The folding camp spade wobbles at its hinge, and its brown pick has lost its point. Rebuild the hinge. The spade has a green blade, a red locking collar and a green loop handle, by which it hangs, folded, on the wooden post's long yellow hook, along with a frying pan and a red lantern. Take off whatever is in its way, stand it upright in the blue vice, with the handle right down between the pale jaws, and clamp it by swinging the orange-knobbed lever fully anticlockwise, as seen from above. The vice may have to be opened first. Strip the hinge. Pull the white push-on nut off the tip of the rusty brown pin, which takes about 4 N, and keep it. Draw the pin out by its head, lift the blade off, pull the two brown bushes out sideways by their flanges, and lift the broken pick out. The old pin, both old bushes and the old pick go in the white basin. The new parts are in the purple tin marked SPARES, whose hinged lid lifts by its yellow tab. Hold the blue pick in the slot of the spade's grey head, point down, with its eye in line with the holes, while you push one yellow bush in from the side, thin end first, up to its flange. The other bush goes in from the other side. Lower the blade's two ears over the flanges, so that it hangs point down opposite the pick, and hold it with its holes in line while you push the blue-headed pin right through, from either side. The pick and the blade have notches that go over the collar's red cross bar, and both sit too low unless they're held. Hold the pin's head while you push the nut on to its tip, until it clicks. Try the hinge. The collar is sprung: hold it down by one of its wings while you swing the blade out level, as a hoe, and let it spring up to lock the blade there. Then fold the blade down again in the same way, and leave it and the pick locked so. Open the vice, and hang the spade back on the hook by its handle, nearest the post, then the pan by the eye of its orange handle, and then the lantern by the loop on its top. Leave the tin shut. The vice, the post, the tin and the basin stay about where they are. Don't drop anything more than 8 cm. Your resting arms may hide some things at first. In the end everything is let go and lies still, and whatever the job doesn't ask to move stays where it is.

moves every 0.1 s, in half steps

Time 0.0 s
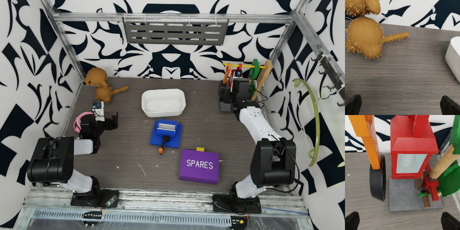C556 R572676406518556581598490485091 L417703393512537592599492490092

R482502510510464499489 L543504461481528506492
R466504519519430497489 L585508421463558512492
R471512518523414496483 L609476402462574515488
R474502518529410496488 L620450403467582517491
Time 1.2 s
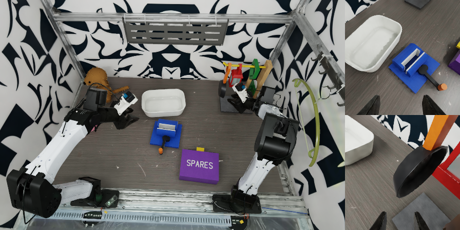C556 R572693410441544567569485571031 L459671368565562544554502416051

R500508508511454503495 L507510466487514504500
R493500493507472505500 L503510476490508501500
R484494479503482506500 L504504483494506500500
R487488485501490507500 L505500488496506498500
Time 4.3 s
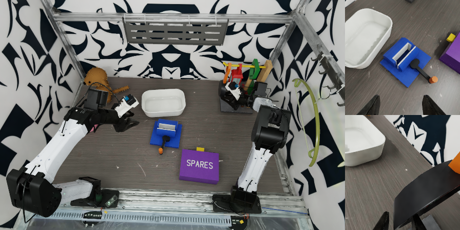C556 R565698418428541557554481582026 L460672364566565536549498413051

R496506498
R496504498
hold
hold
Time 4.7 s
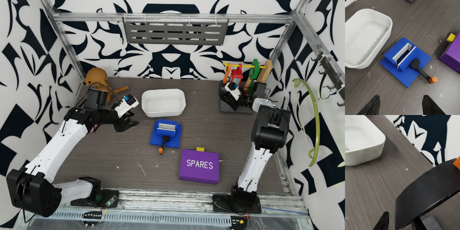C556 R564699418428541557554482582026 L460672364566565536549498413051

hold
hold
R499500499499500501474
R500500500500500500474
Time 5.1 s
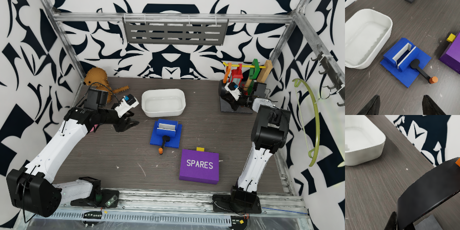C556 R564699418428541557554481582007 L460672364567565536549498413051

R500498500500500500491
R501500499499500501495
R501500499499500501495
R501500499499500501495
R499490499
R493480498496500501495
R487468501
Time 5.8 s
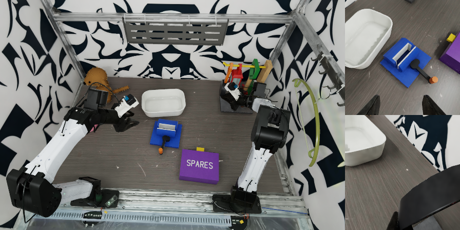C556 R564698417428541556554482582006 L460672364567565536549498413051

R480456505497504500495
R461450511
R448446514501506499495
R435450515503506497495
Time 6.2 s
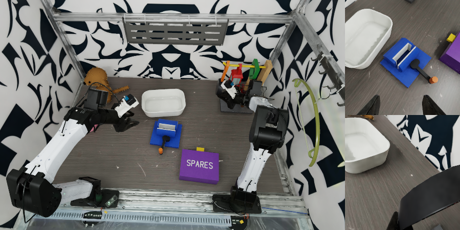C556 R558696418427541555554485583006 L460672364567565536549498413051

R433456515506508495495
R430476506499510493495
R429492496492512488494
R459510464476522479494
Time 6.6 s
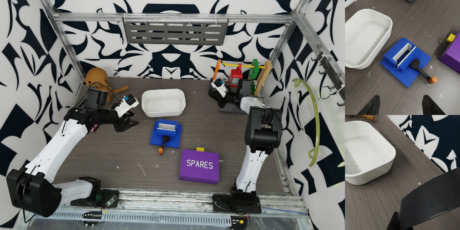C556 R546698417430547553555489583006 L460672364567565536549498413051

R510516437463536471494
R548496422461544463494
R562480420464548460494
R557482417463546458494
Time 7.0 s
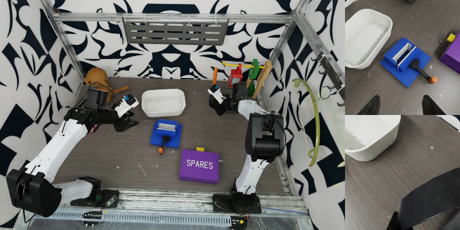C556 R550703404450570550570499572006 L460672364567565536549498413051

R553496409458546460494
R549504405454546461494
R551506401454546461494
R553504401454548461494
